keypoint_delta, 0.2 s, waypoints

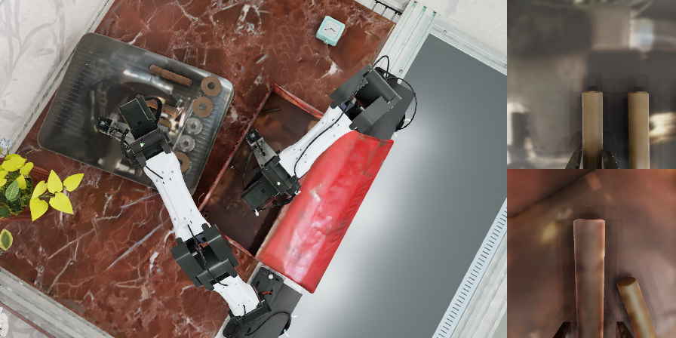R 37 1267 148, -14 96 24, 84 -2 54, 33. L -281 1179 197, -39 91 15, 37 1 93, 14. Camera 1292, 0 99 11, 100 0 0

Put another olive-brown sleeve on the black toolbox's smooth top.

R497504501503500501495501496 L500507500495500488505500513
